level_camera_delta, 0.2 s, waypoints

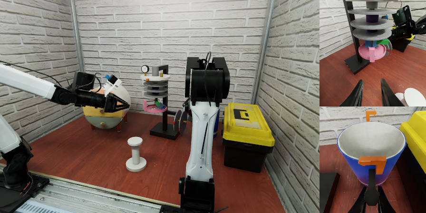R 214 334 786, 38 52 77, 90 -1 -44, 18. L -149 235 711, 90 28 34, 36 -1 -93, 29. Camera 462, 0 32 95, 100 0 0

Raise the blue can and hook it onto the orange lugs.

R490485470504504499482 L500501500501500499501
